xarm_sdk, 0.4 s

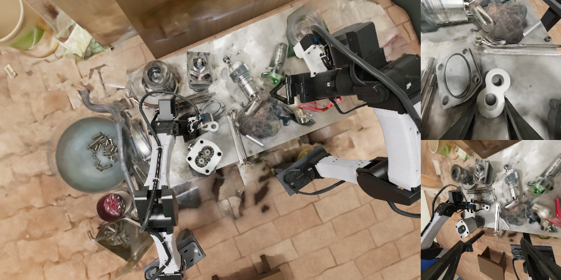R 276 -267 337, 44 31 -84, -24 -87 -44, 92. L 377 -61 19, -23 -68 -70, -95 31 2, 40. Camera 216 14 894, 11 -8 -99, -56 -83 0
right.set_servo_cartesian([275.8, -267.5, 337.1, -152.6, -17.9, -24.3])
right.set_gripper_position(850)
left.set_servo_cartesian([377.4, -61.1, 19.4, 178.2, -45.8, -106.6])
left.set_gripper_position(374)

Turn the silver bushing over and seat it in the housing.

right.set_servo_cartesian([276.4, -167.7, 378.5, -132.4, 14.8, -39.6])
left.set_servo_cartesian([379.5, -59.9, 94.5, 179.3, -46.7, -106.9])
left.set_gripper_position(0)
